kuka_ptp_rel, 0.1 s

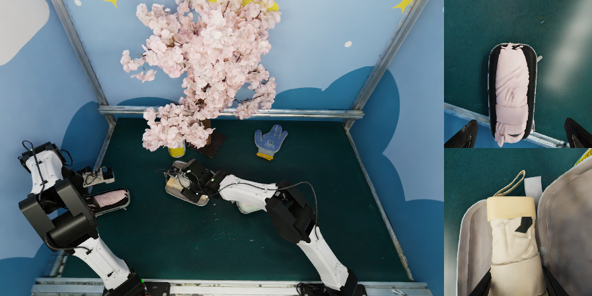R joints 58 136 105 -19 4 -13, 365 175 27, 41 46 -79, 87 -46 19, 49. L joints 40 108 90 -76 14 110, 285 482 107, 10 -26 -96, -93 -36 0, 91. Camera -113 63 885, 62 -2 -79, 0 -100 2

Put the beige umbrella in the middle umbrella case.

R: PTP_REL {A1 -0.13, A2 0.02, A3 0.05, A4 0.02, A5 -0.33, A6 0.03}
R: GRIP(44.1)
